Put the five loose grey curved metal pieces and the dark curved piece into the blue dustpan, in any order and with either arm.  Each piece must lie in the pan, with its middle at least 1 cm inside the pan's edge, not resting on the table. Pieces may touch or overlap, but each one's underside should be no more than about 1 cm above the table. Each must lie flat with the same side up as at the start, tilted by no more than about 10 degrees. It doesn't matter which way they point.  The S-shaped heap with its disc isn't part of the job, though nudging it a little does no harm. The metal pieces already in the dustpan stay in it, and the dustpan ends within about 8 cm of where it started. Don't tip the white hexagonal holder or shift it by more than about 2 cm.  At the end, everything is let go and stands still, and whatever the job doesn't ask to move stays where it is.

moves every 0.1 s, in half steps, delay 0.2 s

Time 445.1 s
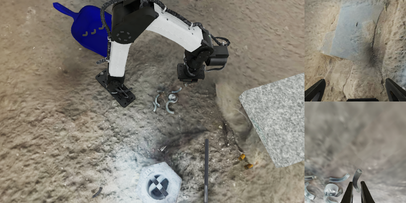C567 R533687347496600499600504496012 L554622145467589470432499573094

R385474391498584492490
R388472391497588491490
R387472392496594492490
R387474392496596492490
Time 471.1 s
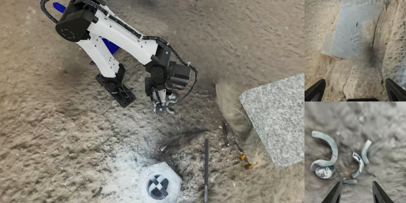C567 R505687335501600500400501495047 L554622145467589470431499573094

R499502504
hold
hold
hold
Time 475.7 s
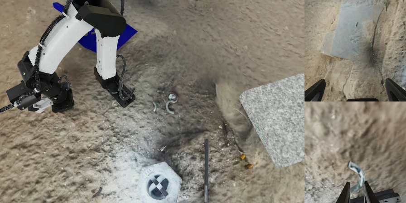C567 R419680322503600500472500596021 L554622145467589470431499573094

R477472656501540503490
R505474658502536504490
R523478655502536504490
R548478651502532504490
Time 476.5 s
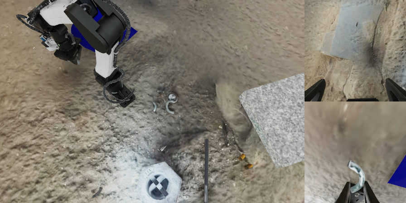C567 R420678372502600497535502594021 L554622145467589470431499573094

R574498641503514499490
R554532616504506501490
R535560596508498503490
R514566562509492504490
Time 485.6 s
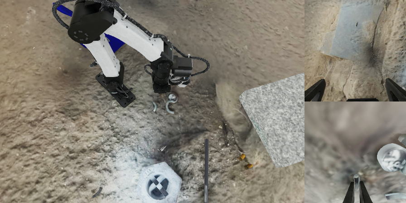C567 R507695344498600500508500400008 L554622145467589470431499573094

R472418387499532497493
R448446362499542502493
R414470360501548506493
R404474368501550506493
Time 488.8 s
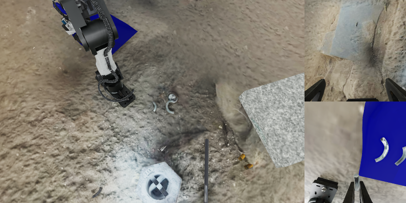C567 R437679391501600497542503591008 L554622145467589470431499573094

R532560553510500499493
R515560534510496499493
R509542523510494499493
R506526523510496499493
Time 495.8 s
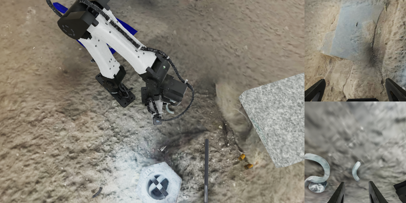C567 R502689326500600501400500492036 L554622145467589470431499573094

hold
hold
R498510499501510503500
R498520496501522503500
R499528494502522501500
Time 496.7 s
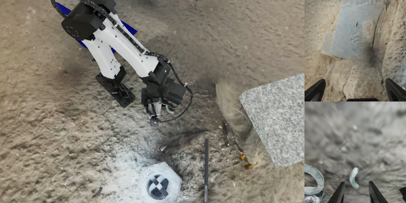C567 R501694327498600502400498500036 L554622145467589470431499573094

R507504493
R504504493
R504504493
R503502495498502499464
R503502495498502499464
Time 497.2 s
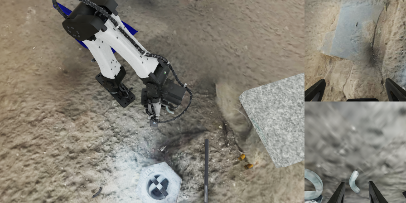C567 R501695327498600502400498502036 L554622145467589470431499573094

R498500496500502500486
R495500497499502502487
R495500497499502502487
R495500497499502502487
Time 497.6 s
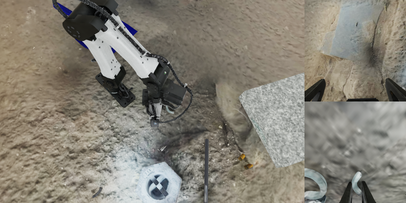C567 R503695326500600502400500502014 L554622145467589470431499573094

R495500497
R495500497
R495500497
R495500497
R495500497
R497500498
R497500498
R497500498
R497500498
R497478498
R497456498
R478430468499506502490
R469406438499510497490
R437422407499516497490
R407448399500516500490
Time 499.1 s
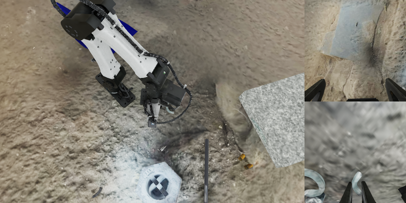C567 R500691323499600501400498508014 L554622145467589470431499573094

R376472412503516502490
R369474422503516499490
R364472440499516497490
R359470451498516496490
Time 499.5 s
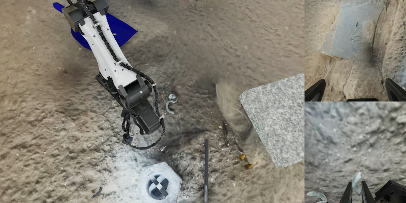C567 R483685306498600502405498532014 L554622145467589470431499573094

R355468475495520497490
R352464490495522497490
R355464515494526498490
R355462533494528498490
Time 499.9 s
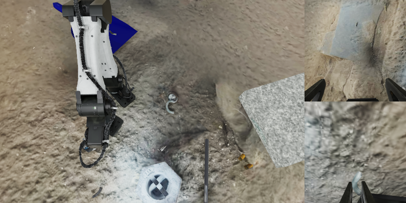C567 R457684300500600505417497555014 L554622145467589470431499573094

R364464558493530500490
R373462574493532500490
R390462595492534502490
R400462606492534502490
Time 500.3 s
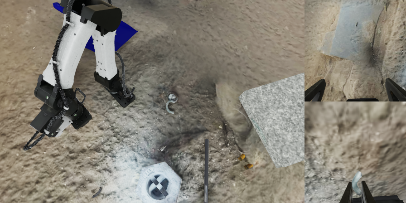C567 R432683309502600505437498578014 L554622145467589470431499573094

R421462621492534504490
R435462630492534504490
R459464639494534506490
R476464643494534506490
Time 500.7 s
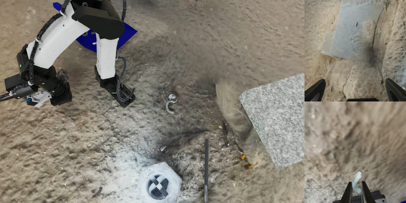C567 R416681330504600503467498594014 L554622145467589470431499573094

R502466644496534507490
R518468642497532508490
R543470637497530508490
R558470633498528511490
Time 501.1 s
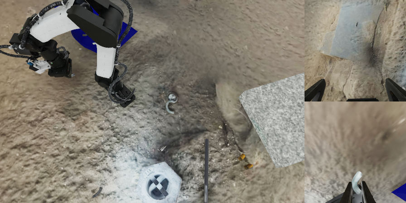C567 R414679356506600501500500600014 L554622145467589470431499573094

R575472625501526510490
R583472621501524510490
R587472619502518511490
R586474623503516509490
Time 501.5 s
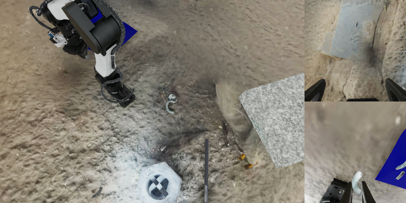C567 R428679379505600498530501595014 L554622145467589470431499573094

R585484625502512508490
R583490631504508508490
R563524615506502509490
R544554599510496509490
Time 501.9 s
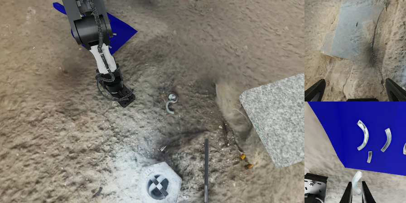C567 R446678398504600494551503586014 L554622145467589470431499573094

R513564567512490508490
R494560549513486509490
R485544533513488509490
R484532528512490508490
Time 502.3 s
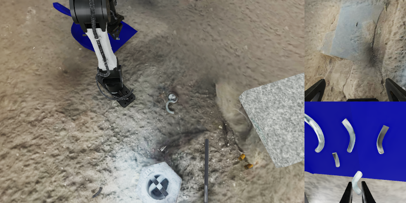C567 R456687409504600493556504583014 L554622145467589470431499573094

R484516528512492508490
R484506523510492507490
R485500519507492507490
R484498516506492506490
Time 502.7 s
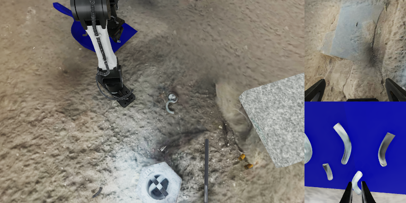C567 R456692410504600495554502584014 L554622145467589470431499573094

R486498514504492508490
R486498514504492508490
R485498512503492507490
R486498510503494507490
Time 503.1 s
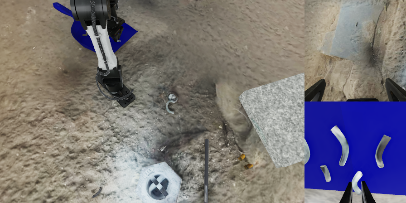C567 R456692411503600497554501584014 L554622145467589470431499573094

R487498508503496507490
R492496509
R496496507
R497496505
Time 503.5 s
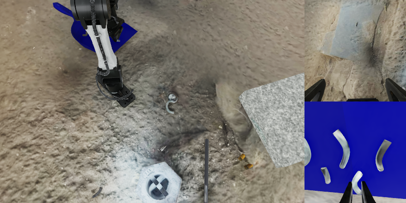C567 R455693411501600497551502586014 L554622145467589470431499573094

R499496504
R499496504
R501496506
R501496503
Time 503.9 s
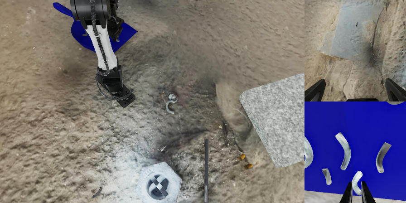C567 R454693412500600498551502586014 L554622145467589470431499573094

hold
hold
hold
R501498498499502497514
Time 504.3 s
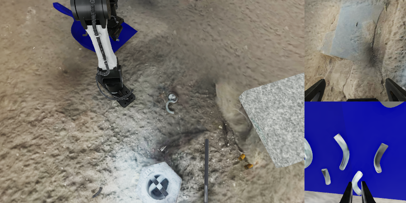C567 R454692412500600498551502586014 L554622145467589470431499573094

R501496498498502499512
R501476498498502499510
R501454498
R485420476498498499500
R471394449497496498500
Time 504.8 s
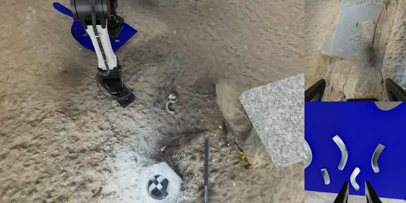C567 R454691413500600499551501586025 L554622145467589470431499573094

R437410404494488498500
R411444370492484497500
R399482343486480495500
R404506331483482493500
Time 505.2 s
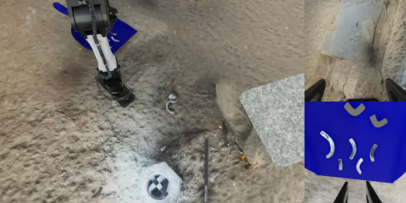C567 R447677410499600505545496589025 L554622145467589470431499573094

R410510340486484493500
R413508350490484493500
R423508349493484493505
R431508348496484492505
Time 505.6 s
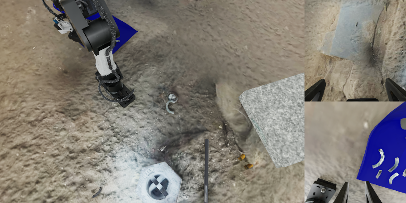C567 R426675387498600502525499597025 L554622145467589470431499573094

R455510342496482492505
R471510338498482492500
R500512339498482492500
R517514338501480491500
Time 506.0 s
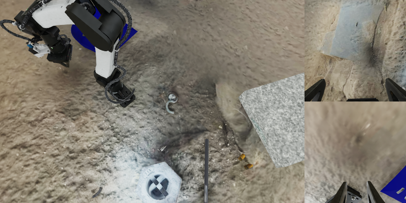C567 R410675362498600500502500600031 L554622145467589470431499573094

R545516344501480491500
R560516350503478492500
R573518359504478493505
R578518362505478496505
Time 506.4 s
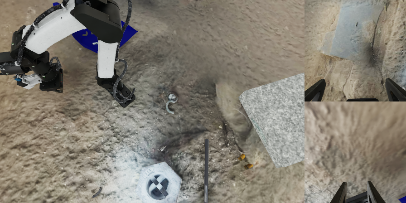C567 R410676333499600499479501598031 L554622145467589470431499573094

R579520365505480496500
R572522365504480498500
R560514357502480501500
R553508345497480505500
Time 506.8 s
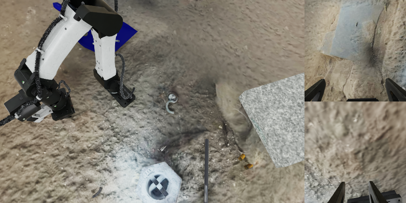C567 R424678309503600502456500590036 L554622145467589470431499573094

R554506341497480505500
R557510343497478505500
R559510347498480503500
R561510348499480502500
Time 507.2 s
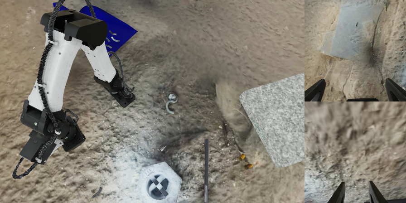C567 R434680284502600502440499580036 L554622145467589470431499573094

R562508351501480503500
R566508359503482502500
R559524395509486501500
R550542425512490501500
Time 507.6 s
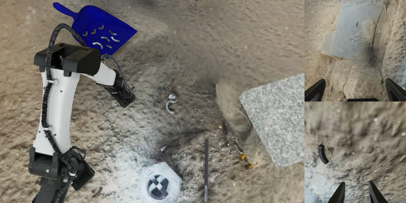C567 R444681255501600497428502569036 L554622145467589470431499573094

R528554476516496501500
R514558505516502501500
R505542518513504502500
R504528515509504501500
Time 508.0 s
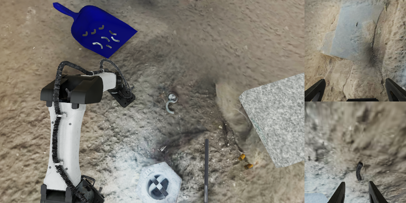C567 R451685240501600497423502564036 L554622145467589470431499573094

R504524515509502501500
R504524515509502501500
R504524515509502501500
R504524515509502501500
R503522514509502501500
R504518512506502502500
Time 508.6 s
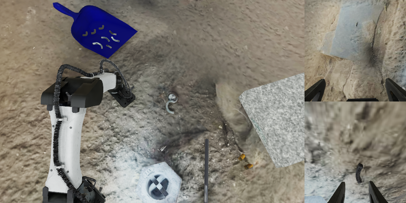C567 R451687240501600499424501565036 L554622145467589470431499573094

R502510508
R501502506
hold
R498496496
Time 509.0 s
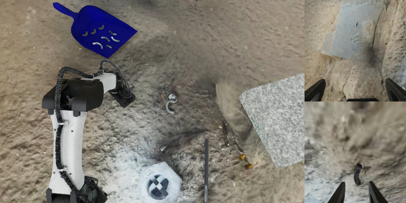C567 R452690242501600503424499565036 L554622145467589470431499573094

R498496496
R497496498
R497496498
R498496496
R498496496
R498496496
R498496496
R497506501
R501516503
R499524504
R499526504
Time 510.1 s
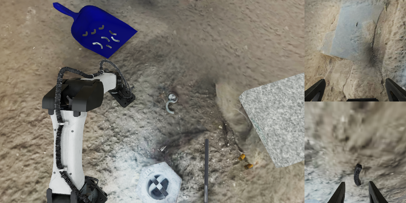C567 R452690242501600502424499565036 L554622145467589470431499573094

R500520500
R500518500
R500514500
R500510500
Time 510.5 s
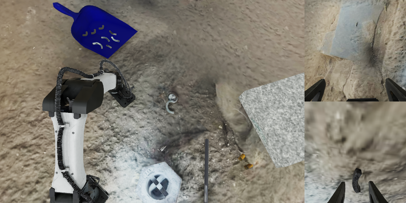C567 R452693243501600502424499565036 L554622145467589470431499573094

R499508502
R501508503
R501506503503500499464
R499506504503500499464
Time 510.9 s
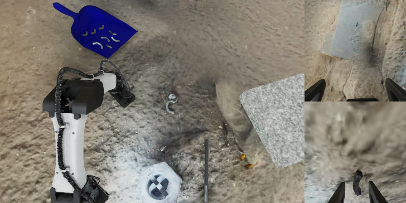C567 R452694242501600501424500565036 L554622145467589470431499573094

R499506504503500499486
R499506504503500499490
R499506504503500499489
R499504504503500499489
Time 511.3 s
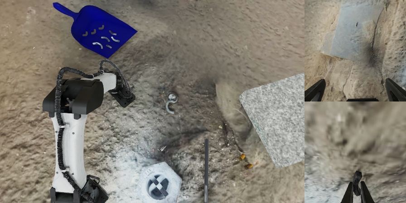C567 R452694242501600501424500565012 L554622145467589470431499573094

R501504503
R501504503
R501504503
R501504503
R501504503
R501504503
R501502503
R501502503
R501502503
R501480503
R501458503
R487434534500502500490
R472412563497506501490
R453414606494514501490
R434416634490520501490
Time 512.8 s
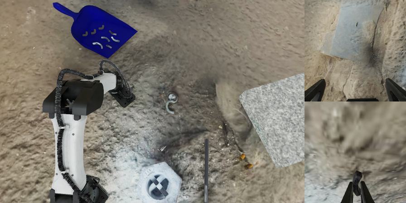C567 R452693245501600505424497565012 L554622145467589470431499573094

R422430645487524501490
R420448637483526503490
R424458627482526505490
R426460621479526505490
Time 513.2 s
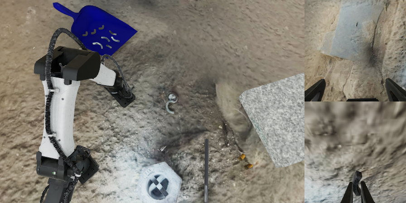C567 R443686269503599510433494574012 L554622145467589470431499573094

R426460621478526507490
R423462624479528510490
R426464628482528509490
R427466634486528510490
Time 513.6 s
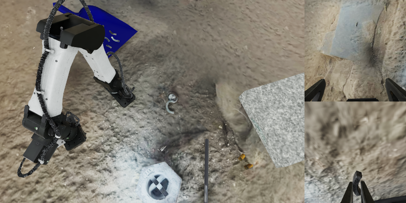C567 R431684294505600508449495586012 L554622145467589470431499573094

R429468641489526509490
R438472646493524507490
R450472652496524507490
R459474653496522507490
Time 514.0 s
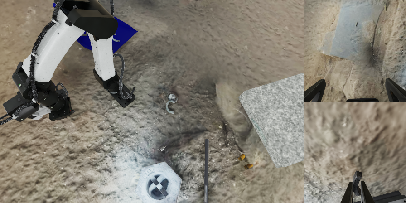C567 R418681316504600502472499596012 L554622145467589470431499573094

R480474658497522508490
R495474658497520508490
R519472655499518509490
R534472653501518510490
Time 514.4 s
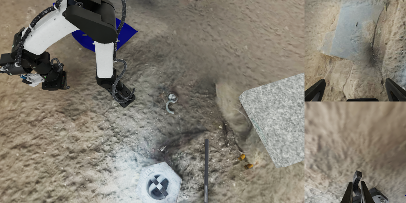C567 R411680343506600500497500600012 L554622145467589470431499573094

R557470644502518511490
R570470639504518512490
R586470630505516513490
R594470626507514512490
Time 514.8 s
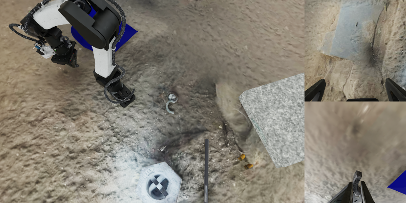C567 R418679369507600496520503598012 L554622145467589470431499573094

R597470625509512511490
R595472627509510508490
R596478630510508507490
R596480632510508507490
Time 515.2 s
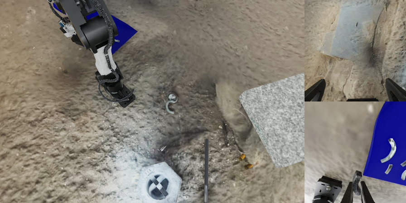C567 R435678389503600494539504592012 L554622145467589470431499573094

R596482637513506506490
R597486642517506504490
R578518617517500504490
R558548592518498502490
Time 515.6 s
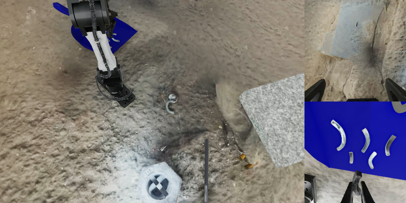C567 R452679408502599490551508586012 L554622145467589470431499573094

R531556557518494502490
R514548543519494501490
R505530532521494502490
R504518527518496502490
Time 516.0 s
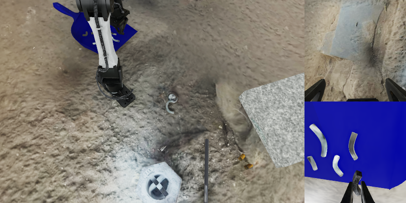C567 R461689419501599490553508584012 L554622145467589470431499573094

R503504524516496501490
R504496522515498503490
R504496519513498502490
R504496519513498502490
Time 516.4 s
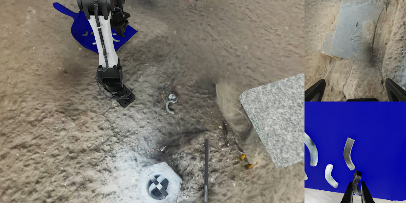C567 R461693420501600491552507585012 L554622145467589470431499573094

R504496519513498502490
R504496519513498502490
R502496518513498502490
R502496518512500501490
R502496518512500501490
R502496518512500501490
